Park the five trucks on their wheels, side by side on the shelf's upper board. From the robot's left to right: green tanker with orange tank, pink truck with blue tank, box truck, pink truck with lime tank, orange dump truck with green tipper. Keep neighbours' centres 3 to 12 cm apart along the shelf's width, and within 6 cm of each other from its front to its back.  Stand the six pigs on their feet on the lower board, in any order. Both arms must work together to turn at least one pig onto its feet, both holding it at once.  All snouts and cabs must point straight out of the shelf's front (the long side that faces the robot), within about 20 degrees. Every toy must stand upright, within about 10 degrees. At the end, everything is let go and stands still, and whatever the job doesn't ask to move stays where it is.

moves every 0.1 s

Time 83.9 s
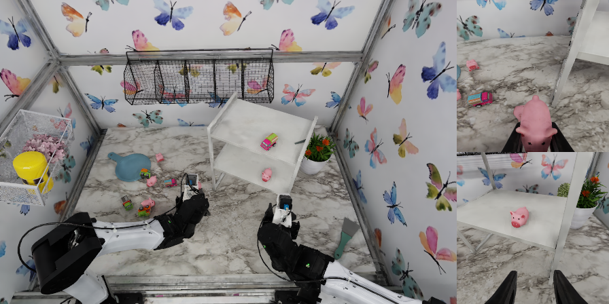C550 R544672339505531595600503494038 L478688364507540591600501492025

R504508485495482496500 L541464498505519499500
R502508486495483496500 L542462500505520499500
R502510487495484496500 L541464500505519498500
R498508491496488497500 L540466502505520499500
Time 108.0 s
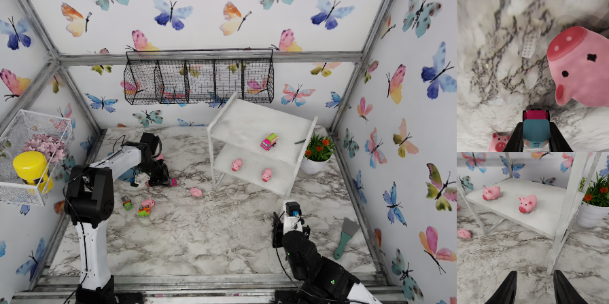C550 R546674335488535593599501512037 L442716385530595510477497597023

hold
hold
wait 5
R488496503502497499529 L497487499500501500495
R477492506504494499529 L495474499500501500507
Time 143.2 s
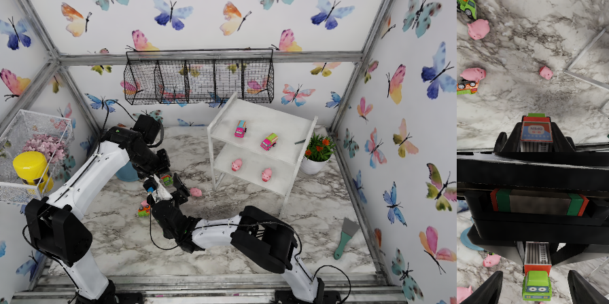C550 R453672363472509595589465530068 L451673368521595523591472532026

R500493498 L499503500
R500493498 L499503499
R500493497 L500503499
R500493497 L500502499
R500493498 L500502499
R500493498 L500502499
R500493498 L500502499
R500493497 L500502499
R500493498 L500502500
R501493498 L500502500
R501493499
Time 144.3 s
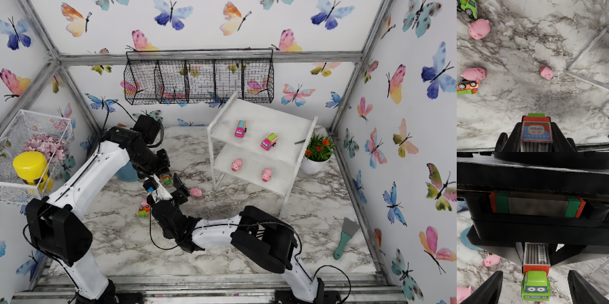C550 R453672363472510595589465530068 L451673368521595522591473532025

R501493498
R501493498
R500493498
R501493498
R501494498
R501493499
R501493499
R501494498
R500493498
R501493498
R501493499
R501493498501500501460
R501493498501500501460
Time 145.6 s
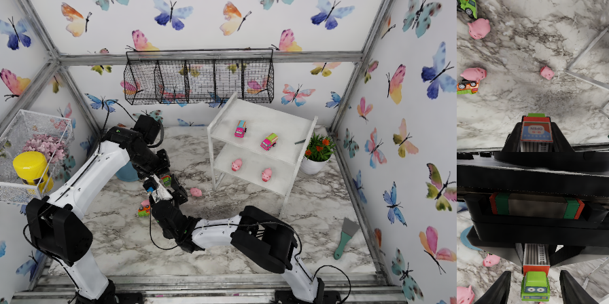C550 R453672363472510595589465530040 L451673368521595522591473532025

R501493498501499501471
R501493499501500501492
R501493498501500501494
R501493498501500501495
R501493498501500501495
R501493499501500501505
R501493498
R501493498
R501493498
R501493498
R501493498
R501493499
R502493499
R502494500
R502494500
R502494500
R501494499
R501494499
R501494499
R502494500
R502494500
R502494500
R501494499
R501494499
R502494499
R502494500
R502494499
R502494500
R502494499
R502494500
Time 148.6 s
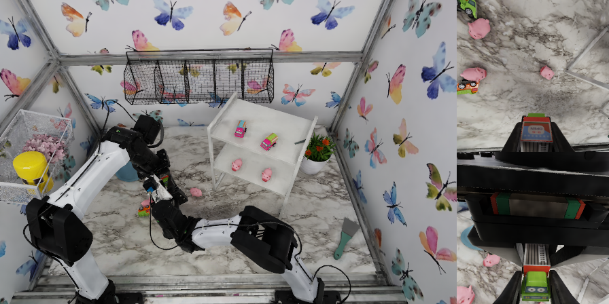C550 R453672363471510595589465530027 L451674368521595522591473532025

R501494499500500501507 L500500500500500500520
R502494500 L500500500500500500520
R501495499 L500500500500500500512
R501497500
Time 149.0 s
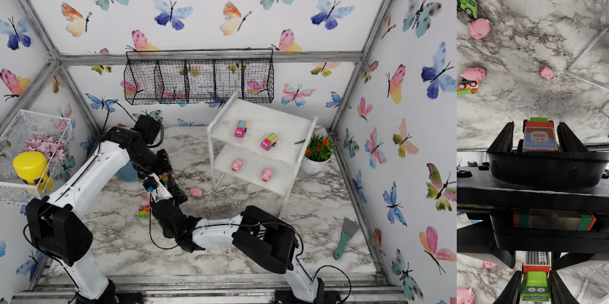C550 R453671363471509595589466530027 L451674368521595522591473532044

hold
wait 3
R507496489500501500500 L495489498
R513493478500502501500 L491478496499498500500
R525485479500506503500 L487480501500494501500
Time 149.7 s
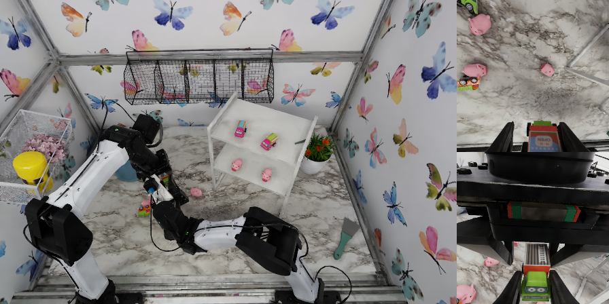C550 R455669360471509595589466530027 L450672367521596520590473533044

R534479487499511505500 L483486507501490503500
R540476497499514506500 L481497509499488504500
R546475501499517506500 L478507513498484506500
R549475503498517506500 L477511517499482506500
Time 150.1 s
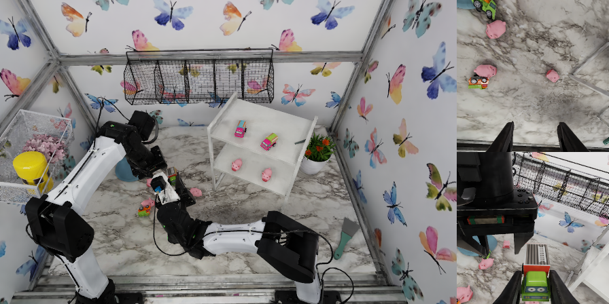C550 R464658356479507597594473523028 L445672369516597519587477543045

R546480503497516504500 L481511519501482506500
R533494502497512501500 L487505515502487504500
R532497500497511500500 L487506517502486504500
R532497498497511499500 L486509518502485504500
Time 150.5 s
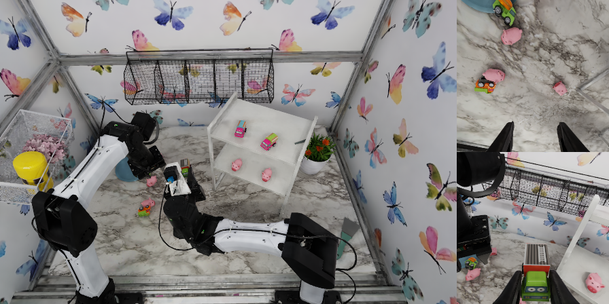C550 R474650356489507599597479512028 L441677372509598519582482554045

R538491497496513500500 L483512521502482504500
R541482496497514502500 L482513523503481505500
R542480495497514502500 L481513523503481505500
R540479495497514502500 L482512523503481505500
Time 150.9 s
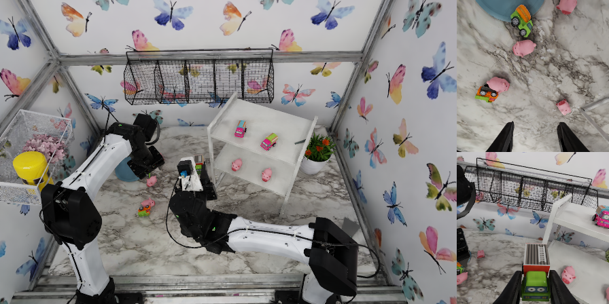C550 R486642355499509600599483503028 L436683376501598517573488567045

R539479495497514502500 L482512523502481505518
R540479496497514502500 L481511524503481506518
R541479496497515502500 L481509524503481506511
R542480498497515501500 L481509523503480506500
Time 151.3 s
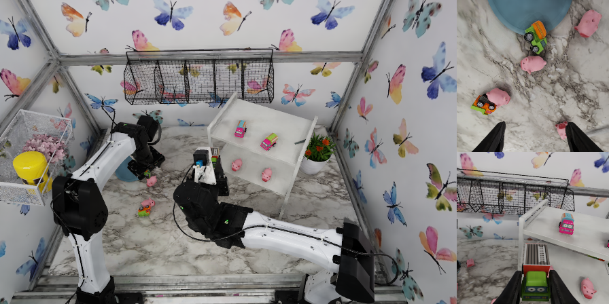C550 R497631354510511599599490492028 L431690381493599515562493578062

R542481500497516501500 L481509523503480506500
R543484501497516501500 L481510522503480506500
R543487508497516501500 L480511521502480506500
R543490515497517500500 L479511520502480506500
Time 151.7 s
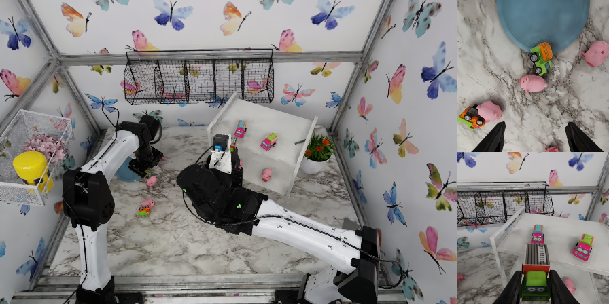C550 R509622356522514597598497478028 L426695387486598513548495588063

R542492519497517500500 L479511519501481507500
R533498523497515500500 L480511516500481507500
R522507525496512498500 L482509514500483507500
R512514525495510497500 L483507510500485506500
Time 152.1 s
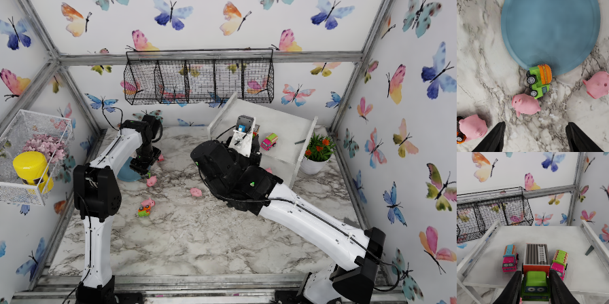C550 R521617362536516592593503463028 L422701392480598509533498594063

R506514523495507497500 L484504507500487505500
R503512519496505498500 L486501505500489505500
R500511512497503498500 L488501505500490505500
R497510508497501497500 L489502504499491505500
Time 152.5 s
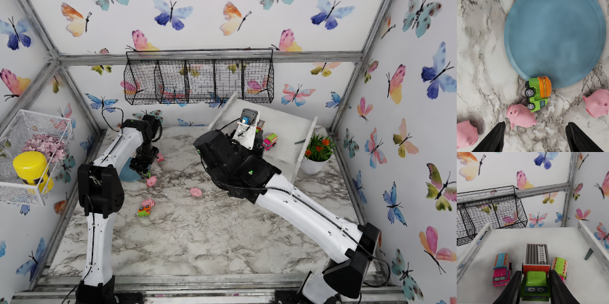C550 R524617367541517590591503458028 L419703394477597507525499597063

R494511506497501497500 L490502504499492504500
R494511506497501496500 L489502503499492504500
R494511506497501496500 L488502502499492504500
R495512505497501496500 L489501502499492504500
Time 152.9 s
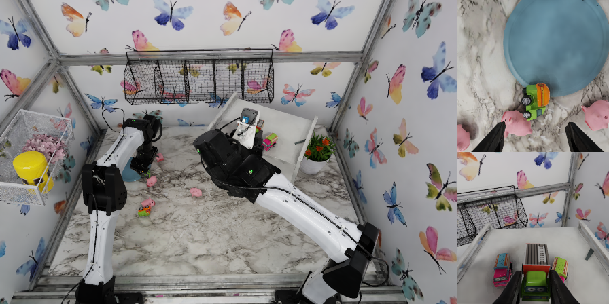C550 R524617367541518590591503458028 L418705396475597505519500598063

R495512505497501496500 L491500501499493504500
R495511505497501496500 L493498500499495504500
R494511506497501496500 L494497498499497503500
R494511506497501496500 L494496498500498503500
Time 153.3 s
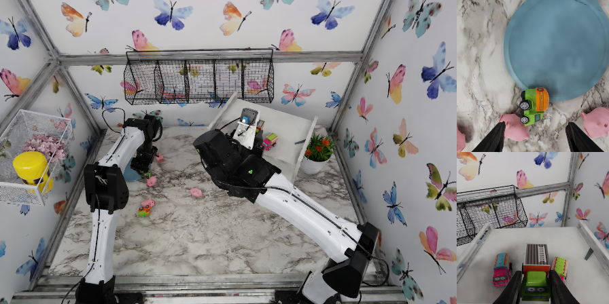C550 R524617367541518589591503458028 L417706397474596504515501599063

R494511506497501497500 L494496498500498503500
R495511505497500497500 L494496498500498503500
R495511505498500497500 L495496498500498503500
R495511505498501496500 L495496498500498503500
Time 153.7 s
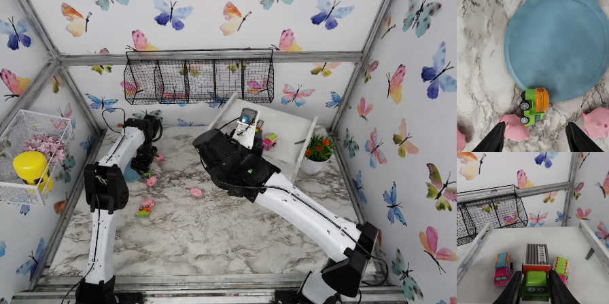C550 R523618367541518590591503458028 L417706397474596504515501599063

R496511505498501496500 L495496498500498503500
R496511505497501496500 L495496498500498503500
R496511505497501496500 L495496498500498502500
R496511505497501496500 L496496498
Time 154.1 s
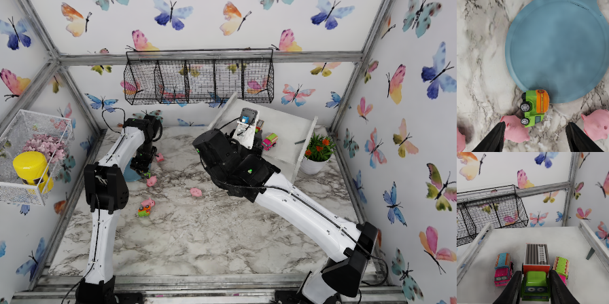C550 R523618367541518590591503458028 L416706397473596504515501599063

R496511505497501496500 L497497498
R496511505498501496500 L497497499
R496509504498501496500 L498497499
R497508504498501497500 L498497499
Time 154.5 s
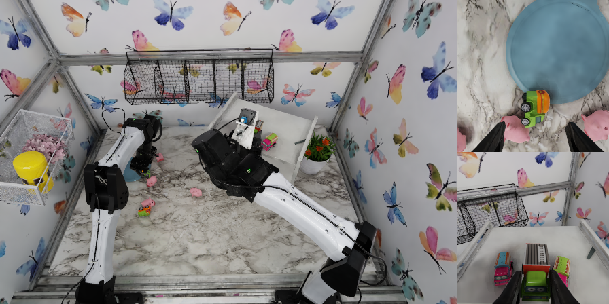C550 R523618367541518589591502458028 L416706397472596503514501599063

R497508504498501497500 L498497499
R497508503498501497500 L498497499
R497507503498501497500 L498497499
R497507504499501497500 L498497499
R497507504 L498497499
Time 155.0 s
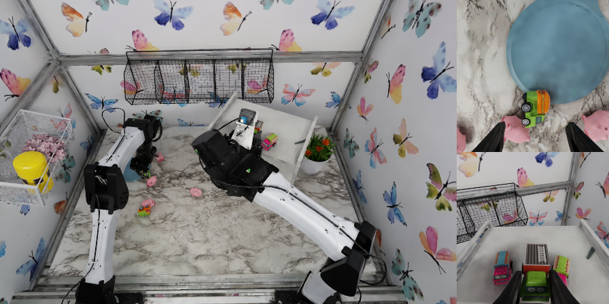C550 R523619367541519589591502458028 L416706397472596503514501599063

R497507504 L498497499
R497507503499501497500 L498497499
R497508503498501497500 L499497500
R498508503498501497500 L500497500
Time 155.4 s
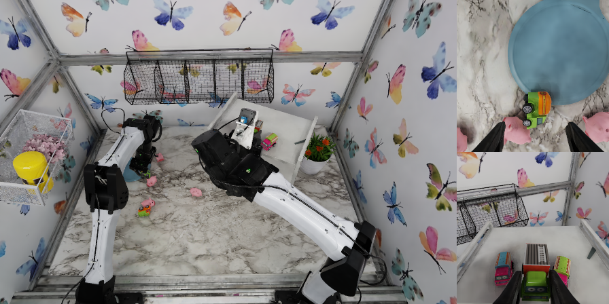C550 R523618367541518589591502458028 L415706396472596503514501599063

R498508503498501497500 L500497500
R497507503498501497500 L500497500
R497507503498501497500 L500497501
R500510510498500496500 L497507502500499500500
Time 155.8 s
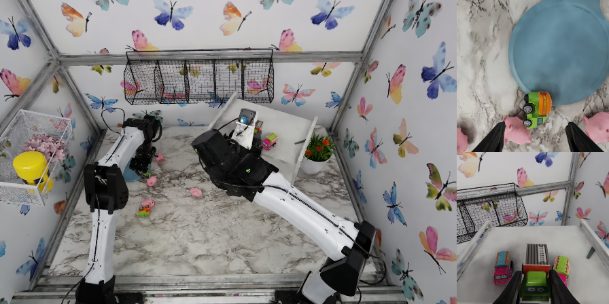C550 R523619367541519589591502458028 L415706396472596502514501599063

R503512517498499495500 L495518502
R503512516498498496500 L495517502
R502513514499497496500 L495522502
R501511511500497498500 L496519506
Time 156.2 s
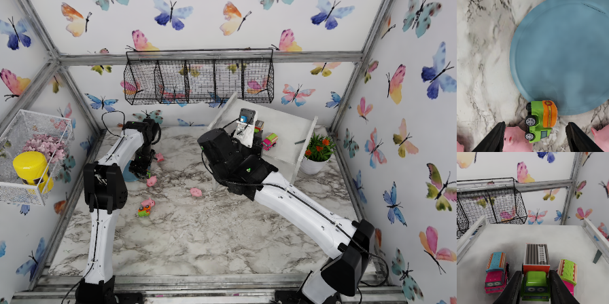C550 R525623372541519589591497458028 L414711395471596501512503599063

R502510509500497499500 L497518506
R501510509 L498515505
R500511507 L498514505
R500511505 L499513504
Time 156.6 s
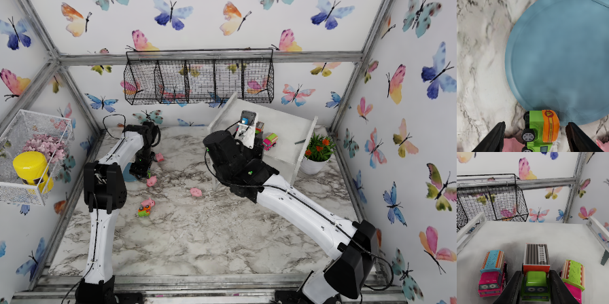C550 R525627374540519590591496460028 L413714396472596501511502599063

R500510504 L499511504
R500506503 L499510503
R500506501 L499508501
R501508501 L500507501
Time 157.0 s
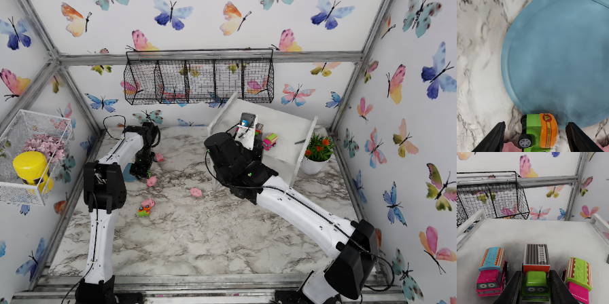C550 R525629375540519590592496460028 L412715397472596502511501599063

R501510500 L500506501
R501508501 L500506501
R500504501 L500506501
R501502501 L500506501
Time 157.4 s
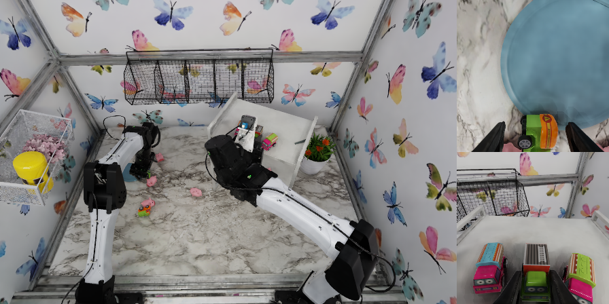C550 R525631375539519590592496460027 L412715397472596502511501599063

R501502500 L500506501
R501502500 L500506501
R501502500 L500506501
R501502500 L500506501
R501503500 L500506501
R501502500 L500506501
R501502500 L500506500
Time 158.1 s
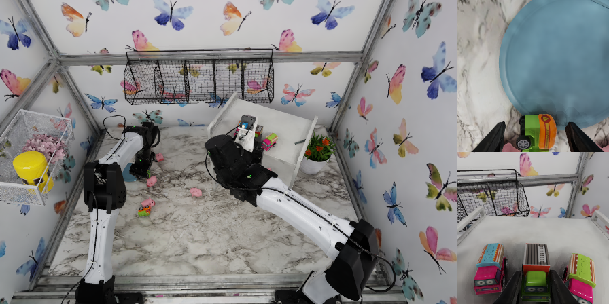C550 R525631375539519590592497460027 L412715397472596503511500599063

R501502500 L500505499
R501502500 L500504499
R501502500 L500503500
R501502500 L500503500
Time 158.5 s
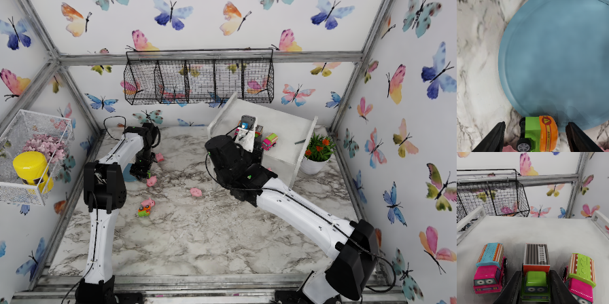C550 R525631375539519590592497460027 L412716397472596503512501599063

R501502500 L500502500
hold
hold
hold
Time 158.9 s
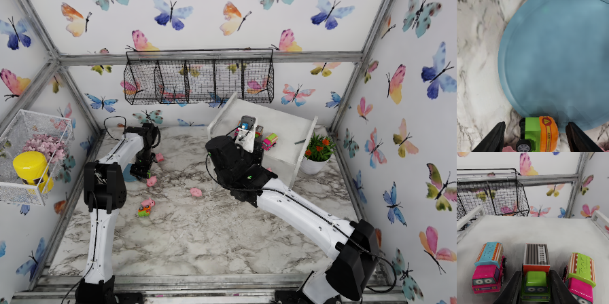C550 R525631375539519590592496461027 L412716397472596502512501599063

R500500500500500499514 L500501500499500500469
R500500500500500499514 L500501500499500500469
R500500500500500499509 L500501500499500500483
L501499500500500500495
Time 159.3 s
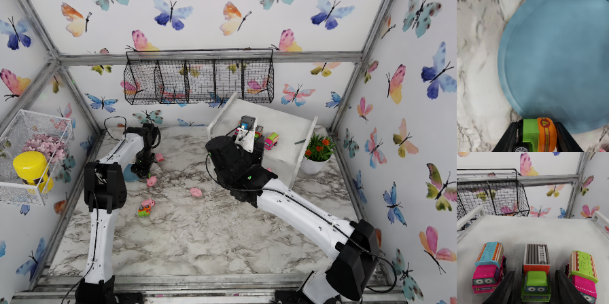C550 R525631375539519590592496461041 L412717397472596502512501599037

L501499500500500500495
L501499500500500500495
L500499500500500500505
L500500500
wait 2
R496489493 L503487500500500500507
R492478487 L505476500
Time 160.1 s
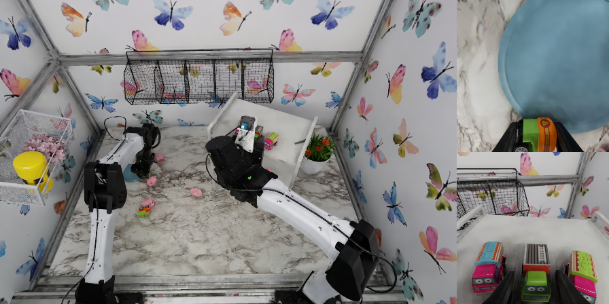C550 R525631375539519590592495461041 L412717397472596502512502599037

R486472480500499503500 L510463496500502498500
R481472475500498506500 L515455492501504497500
R481486477498498505500 L516458487500505496500
R478511480495496507500 L526456481503510493500
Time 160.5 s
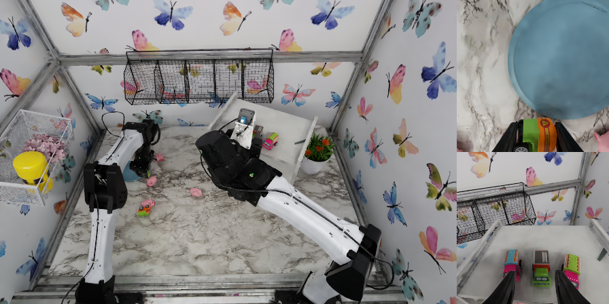C550 R520619367533520592594505465041 L413710395472596500514504599037

R474531483494493510500 L533452479507515489500
R478532488494494508500 L529458483508513490500
R473535488495492511500 L532461488510515488500
R471533486496491515500 L534469489510516487500
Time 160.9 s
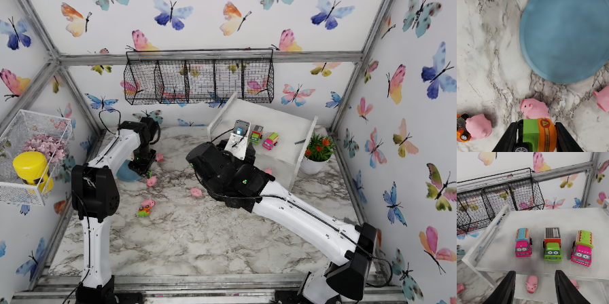C550 R515625364527525593595511470041 L419701389478597506525500597037

R474529487497492514500 L530478488507514488500
R472526486497491518500 L534473488509516487500
R470523485498490521500 L536468488511517486500
R474518487498491519500 L531471488510515488500
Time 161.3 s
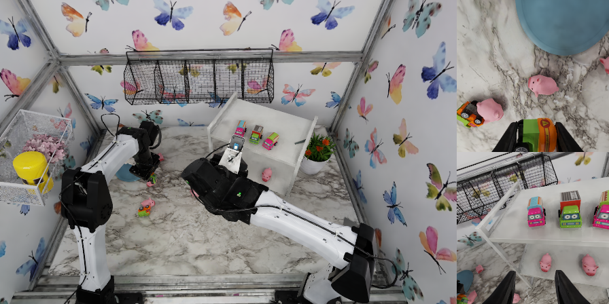C550 R507636359513532594595523479041 L427699382489599510539495592037

R471521486498490520500 L534468487511516487500
R468523486498490521500 L536468486511518486500
R472521487498491518500 L531474487509515487500
R468521487498490520508 L534471486509517486500
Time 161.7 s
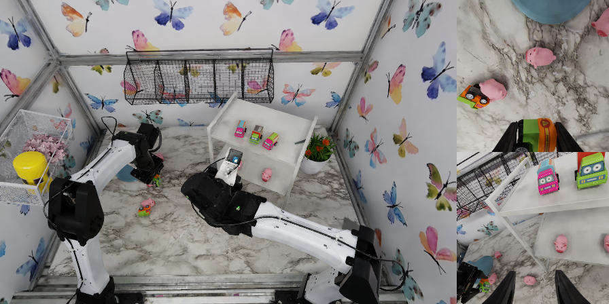C550 R500644355500536593592536486042 L434694376500599516551487585037

R466521486498490522508 L536470484510518485500
R471517487499491519505 L532474485509515487500
R468518486498490520500 L535471483509517486500
R465519485498490522500 L536469482510518485500
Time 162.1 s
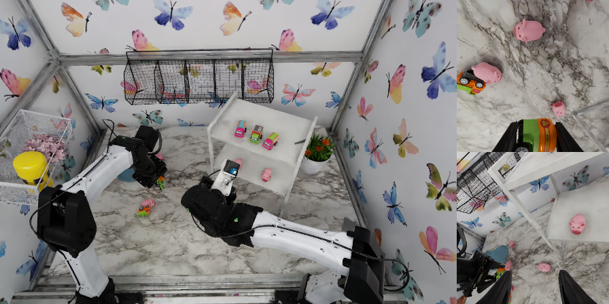C550 R494651351488537592588548492049 L440690372509598519560480578037

R470515487498491520500 L531473485509516487500
R467517485498490521500 L534471482509517486500
R465517485498489523500 L536469481510518485500
R470514486498491519500 L532473483508516487500
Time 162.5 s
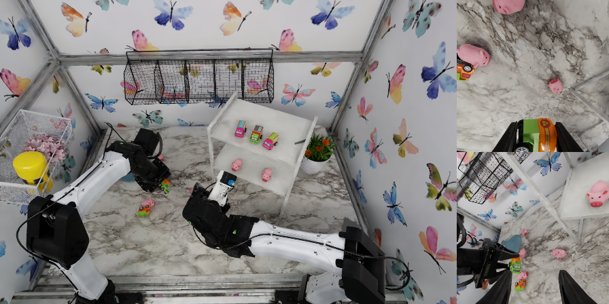C550 R487658347475536590579561498049 L447687366521596520568471567037

R470512486498491519500 L532472483508515487500
R470509488498491519500 L530473485508514487500
R471514487498491517500 L528475484508514487500
R474515489498492514500 L526476486508513488500
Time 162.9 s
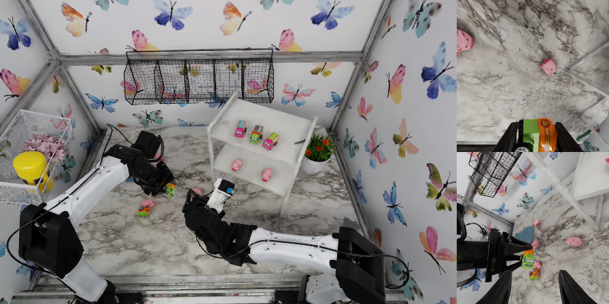C550 R481663343461532586568574503049 L454683361531593520574463557037

R475513490498493512500 L523476489508511489500
R478512491498494510500 L521477491507510490500
R481510492498495508500 L519479492506508490500
R483511492498495507500 L518479492506508490500
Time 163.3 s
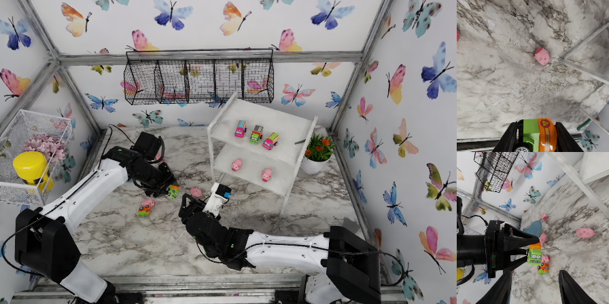C550 R478665342456529585561579505049 L457681359536591520575459552037

R484511493498495506500 L517480492506507491500
R484513493498495505500 L518479492506507491500
R484513492498495505500 L517479492507507491500
R486511493498496504500 L515480494506506492500
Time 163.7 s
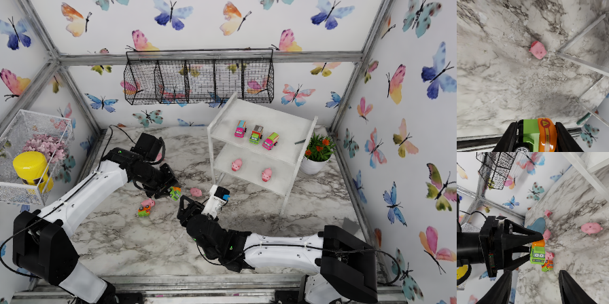C550 R475667341452527583557582506049 L460680357539590519576457548037

R489509494498497502500 L513482496506505492500
R491507495499497502500 L512482498506504493500
R492507495 L511483498505504493500
R492508495 L510483498505504493500
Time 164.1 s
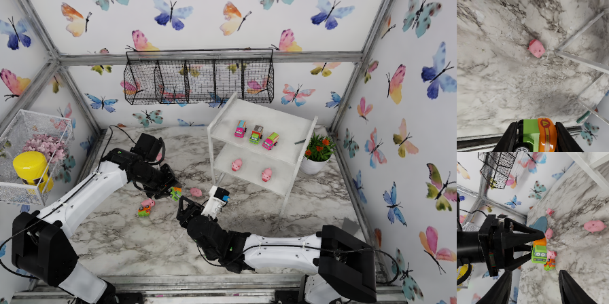C550 R475667340450526583555583507049 L460680357540590519576456547037

R492508496 L510483498505504493500
R492508496 L510483498505503494500
R492508496 L510483498505503494500
R493509496498498499500 L509483498505503494500
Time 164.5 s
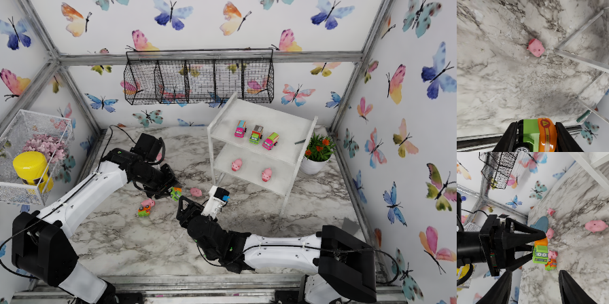C550 R474667340450526583554584507049 L460680357540590519577456547037

R493509496498498499500 L510483498505503494500
R493509496498498499500 L510483498505503494500
R493509496498498499500 L509483498505503494500
R493509496498498499500 L509483498505503494500
R493508496 L510483498505503494500
R495505497 L510483498505503494500
R497501499 L509483498505503494500
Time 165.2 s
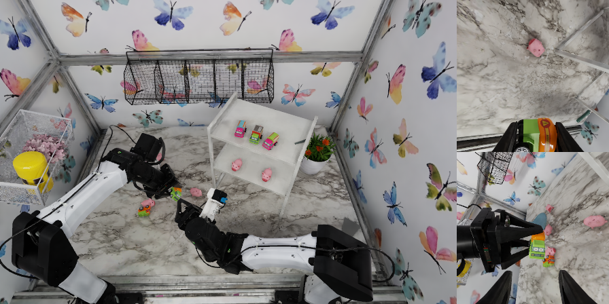C550 R473669339449528582555583506049 L460680357540590519577456547037

L509483498505503494500
L509483498505503494500
L510483498505503494500
L510483498505503494500
L509485498505502494500
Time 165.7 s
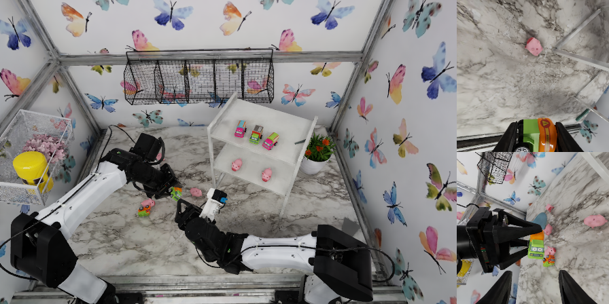C550 R473669339449528581555583506049 L461679356541589519576455546037

L508487499504502495500
L507488499504502495500
R499498500 L507489499503502495500
R499498500 L507489499503502495500
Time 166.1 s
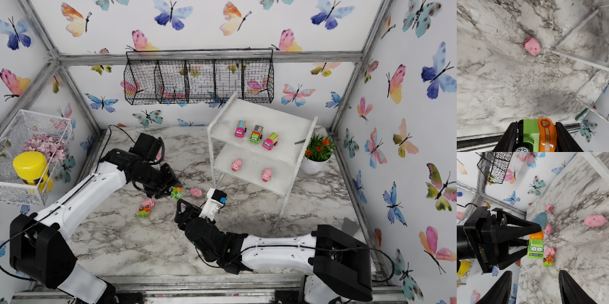C550 R473669339449528581555583506049 L461678356542589520576454546037

L507489499503502496500
L507489499504502496500
L506489500504502496500
L506489500504502496500
R496506507497499503500 L502495500502501498500
R491511514493498507500 L498500501500500500500
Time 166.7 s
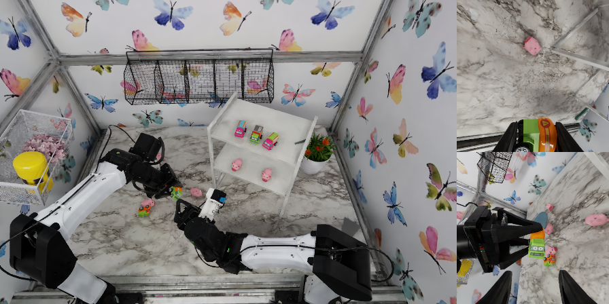C550 R472670339448528580554584506049 L461678356542589520576454545037

R487514520493498507500
R487510522494498508500
R487503518497498508500
R488498515499498507500
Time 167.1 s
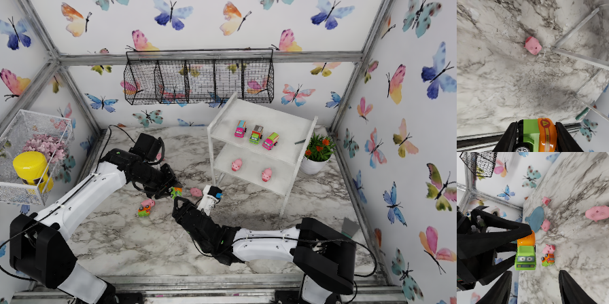C550 R468676344446533577552585500049 L461678356542589519576454545037

R490495514500499506500
R493495513501500505500
R495496513501500504500
R497496510501500503500
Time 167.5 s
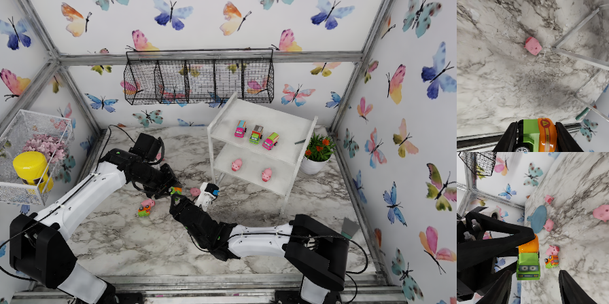C550 R466676347444532577550587500049 L461678356542589519576454545037

R497496511501501503500
R497496511501501503500
R497497512502501503500
R499497510
